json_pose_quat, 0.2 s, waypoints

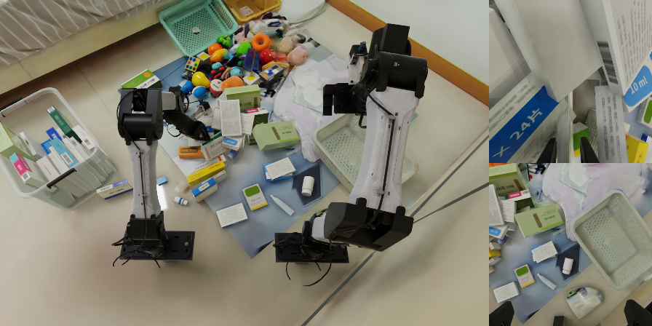R 277 -274 471, 48 -2 -88, -1 -100 1, 95. L 431 130 87, -1 -57 -82, -54 -69 48, 22. Camera -165 -33 998, 47 1 -88, 2 -100 0
{"right": {"position": [0.277, -0.274, 0.471], "rotation": [0.009, 0.969, -0.004, 0.246], "gripper": 0.095}, "left": {"position": [0.431, 0.130, 0.087], "rotation": [0.287, 0.915, -0.273, 0.079], "gripper": 0.022}}

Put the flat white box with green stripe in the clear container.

{"left": {"position": [0.431, 0.126, 0.082], "rotation": [0.288, 0.915, -0.272, 0.078]}}
